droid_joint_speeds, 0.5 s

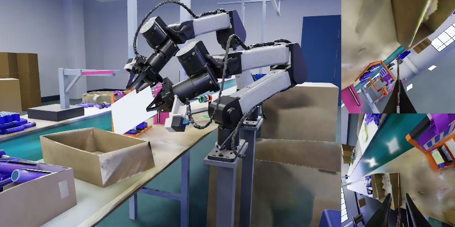R joints 61 118 104 -35 11 81, 298 246 173, 48 47 -74, -25 -74 -63, 29. L joints 50 23 16 -28 35 -113, 203 310 128, 87 13 -48, 22 75 62, 1. Camera -165 1025 258, 39 -90 -18, -92 -39 0

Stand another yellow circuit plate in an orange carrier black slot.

[0.00, 0.00, 0.00, 0.00, 0.00, 0.00, 0.69, 0.00, 0.00, 0.00, 0.00, 0.00, 0.00, 1.00]
